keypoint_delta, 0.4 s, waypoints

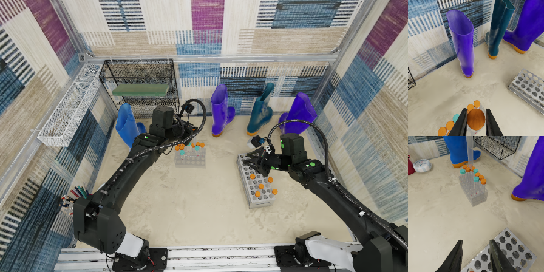R 166 668 418, -72 53 45, 52 -1 86, 33. L -49 602 524, 56 49 67, 77 -1 -64, 20. Camera 889, -1 78 62, 100 1 0

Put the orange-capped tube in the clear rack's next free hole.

R528520479526544470527545479 L456521521505500492517500488
